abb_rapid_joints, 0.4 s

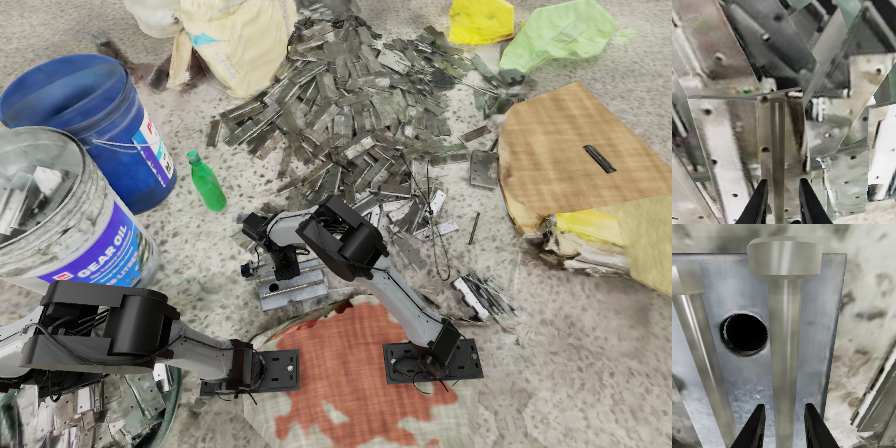R joints 51 141 92 -41 1 -51, 276 134 45, 1 -1 -100, 98 20 1, 29. L joints 90 99 65 -55 3 74, 8 501 195, 5 1 -100, 27 -96 1, 25. Camera -119 21 959, 51 -3 -86, -6 -100 0
T_ROB_R: MoveAbsJ [50.7,141.1,92.3,-41.3,0.5,-51.4], vmax, fine, tool0;
T_ROB_R: g_MoveTo 29.4;
T_ROB_L: MoveAbsJ [90.2,99.4,65.1,-55.2,3.0,74.3], vmax, fine, tool0;
T_ROB_L: g_MoveTo 24.9;

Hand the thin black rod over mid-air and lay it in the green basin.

T_ROB_R: MoveAbsJ [48.1,133.6,87.7,-45.2,0.2,-48.3], vmax, fine, tool0;
T_ROB_R: g_MoveTo 36.3;
T_ROB_L: MoveAbsJ [88.1,96.9,68.1,-62.5,2.9,72.4], vmax, fine, tool0;
T_ROB_L: g_MoveTo 51.6;
